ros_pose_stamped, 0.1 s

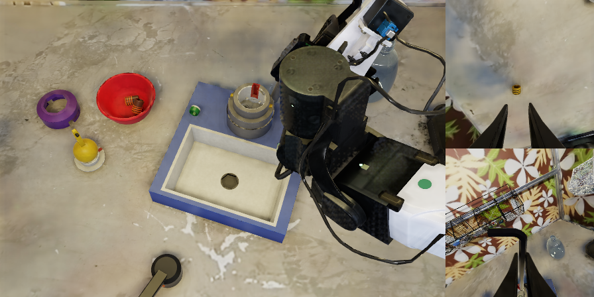R 378 -136 309, 95 -29 -8, -30 -87 -40, 11. L 241 407 55, 15 -7 -99, -40 -92 1, 31. Camera 4 0 696, 48 0 -88, 0 -100 0
right_pose: {position: {x: 0.3784, y: -0.1357, z: 0.3093}, orientation: {x: -0.690, y: 0.253, z: -0.677, w: 0.038}}
right_gripper: {position: 0.0113}
left_pose: {position: {x: 0.2409, y: 0.4068, z: 0.0553}, orientation: {x: 0.976, y: -0.201, z: 0.079, w: 0.020}}
left_gripper: {position: 0.0314}

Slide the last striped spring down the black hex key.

right_pose: {position: {x: 0.3784, y: -0.1358, z: 0.3093}, orientation: {x: -0.690, y: 0.253, z: -0.677, w: 0.038}}
right_gripper: {position: 0.0000}
left_pose: {position: {x: 0.2480, y: 0.4067, z: 0.0368}, orientation: {x: 0.981, y: -0.176, z: 0.084, w: 0.017}}
left_gripper: {position: 0.0317}
